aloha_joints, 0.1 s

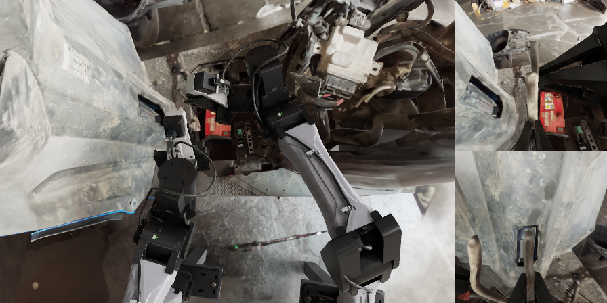R joints 30 129 110 -10 -58 -31, 431 209 223, -2 97 -25, 100 4 8, 9. L joints -9 62 43 -7 -17 -7, 363 210 223, 88 17 -44, 17 -98 -4, 5. Camera 236 71 785, 16 8 -98, 12 -99 -6
[-0.151, 1.090, 0.742, -0.122, -0.294, -0.125, 0.06, 0.532, 2.257, 1.924, -0.181, -1.005, -0.548, 0.10]

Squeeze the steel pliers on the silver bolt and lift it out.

[-0.205, 0.910, 0.678, -0.196, -0.367, -0.152, 0.06, 0.594, 2.094, 1.692, -0.096, -1.029, -0.513, 0.00]
